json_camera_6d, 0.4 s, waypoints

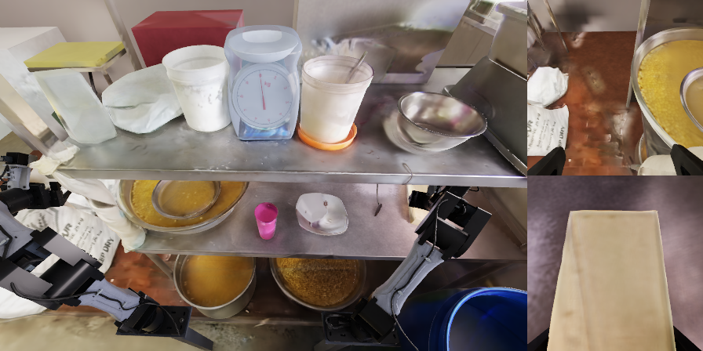R 663 104 938, 24 -1 97, 95 23 -23, 76. L -607 32 649, 4 -28 96, 100 1 -4, 92. Camera 810, -3 -67 -74
{"right": {"position": [0.663, 0.104, 0.938], "rotation": [0.219, -0.973, -0.067, 0.945, 0.229, -0.232], "gripper": 0.076}, "left": {"position": [-0.607, 0.032, 0.649], "rotation": [0.001, -0.961, -0.277, 0.999, 0.011, -0.036], "gripper": 0.092}}

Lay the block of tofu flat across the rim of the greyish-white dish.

{"right": {"position": [0.662, 0.103, 0.938], "rotation": [0.219, -0.973, -0.067, 0.946, 0.229, -0.232], "gripper": 0.071}, "left": {"position": [-0.607, 0.031, 0.649], "rotation": [0.001, -0.961, -0.278, 0.999, 0.011, -0.037], "gripper": 0.092}}
